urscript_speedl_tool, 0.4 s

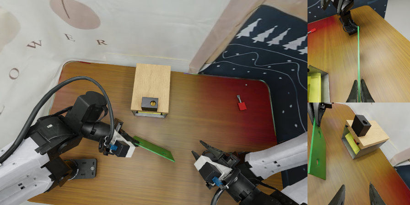R 145 438 -18, -54 49 69, 57 -39 72, 35. L -51 477 -1, 82 50 -28, -40 15 -90, 4. Camera 609, 2 96 27, 100 -2 0

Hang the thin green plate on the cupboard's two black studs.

speedl(in_tool([0.000, 0.000, 0.000, 0.00, 0.00, 0.00]), a=5) # right
rq_move(162) # right
speedl(in_tool([-0.050, -0.059, -0.037, 0.20, -0.08, -0.38]), a=5) # left
rq_move(255) # left
